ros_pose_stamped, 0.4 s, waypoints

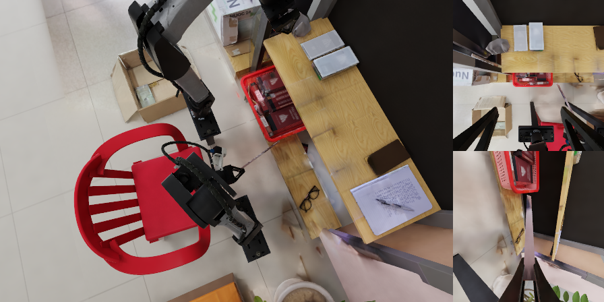R 57 -39 438, 86 -3 -51, 50 -8 86, 12. L 279 277 766, 47 -1 -88, 0 -100 1, 93. Camera -26 -98 1232, 8 19 -98, 93 -37 0
right_pose: {position: {x: 0.0569, y: -0.0392, z: 0.4384}, orientation: {x: 0.643, y: 0.584, z: 0.354, w: 0.347}}
right_gripper: {position: 0.0123}
left_pose: {position: {x: 0.2793, y: 0.2769, z: 0.7658}, orientation: {x: 0.970, y: 0.004, z: 0.245, w: 0.005}}
left_gripper: {position: 0.0932}

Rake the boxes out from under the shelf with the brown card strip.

right_pose: {position: {x: 0.0426, y: -0.0454, z: 0.3714}, orientation: {x: 0.715, y: 0.588, z: 0.229, w: 0.300}}
right_gripper: {position: 0.0000}
left_pose: {position: {x: 0.2792, y: 0.2769, z: 0.7659}, orientation: {x: 0.970, y: 0.004, z: 0.245, w: 0.006}}
